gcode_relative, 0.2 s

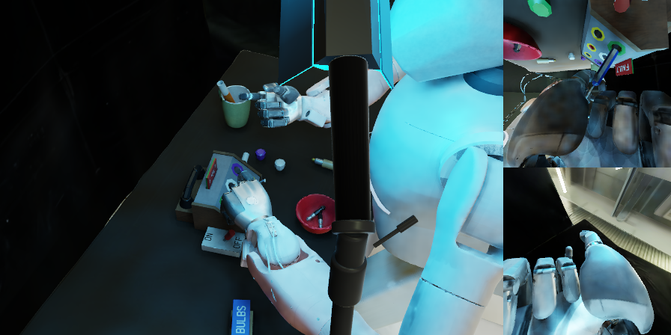R 458 -92 274, 11 69 71, -82 -34 46, 35, tips -44 -78 199, -39 -120 197, -20 -80 96, 0 -81 91, 19 -87 80. L 423 73 130, 43 -58 -70, 70 -27 66, 13, tips -37 89 194, -38 111 195, -19 77 100, 2 78 95, 21 84 84. Camera 150 739 984, 25 -63 -73, -93 -36 0

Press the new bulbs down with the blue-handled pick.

T1 G91 G1 X0.0 Y0.0 Z0.0 A0.0 B0.0 C0.0 S35.9
T2 G91 G1 X6.2 Y1.2 Z-6.5 A0.0 B0.0 C0.0 S0.0
